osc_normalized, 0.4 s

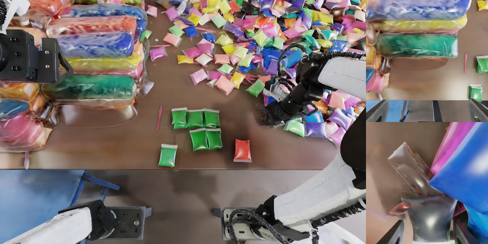R 315 -324 20, -2 1 -100, 32 -95 -1, 59. L 273 264 309, 47 2 -88, 0 -100 -2, 94. Camera 53 -1 552, 43 0 -90, 0 -100 0

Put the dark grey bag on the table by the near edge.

[-0.003, -0.008, -0.010, -0.003, 0.000, -0.006, 0.70, 0.000, 0.000, 0.000, 0.000, 0.000, 0.000, -1.00]
